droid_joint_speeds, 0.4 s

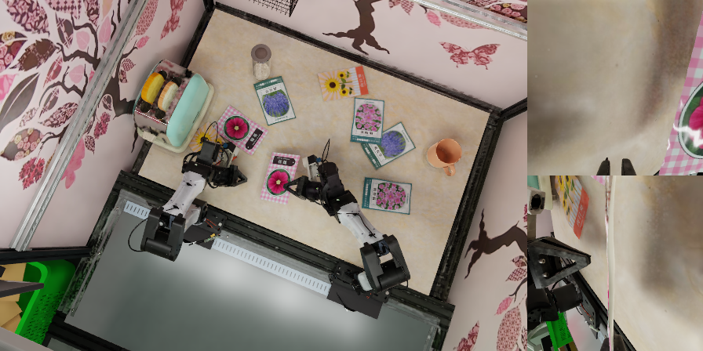R joints 44 98 48 2 -43 54, 200 50 85, -13 83 -55, 5 -54 -84, 3. L joints 3 62 20 -33 43 -19, 172 201 44, 22 -67 -71, 20 -68 70, 9. Camera 6 54 1421, 15 6 -99, 37 -93 0

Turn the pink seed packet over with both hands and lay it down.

[-0.61, -0.33, -0.43, 0.37, -0.62, 0.06, 1.00, -0.18, -0.14, -0.10, 0.62, 0.38, -0.67, 0.78]
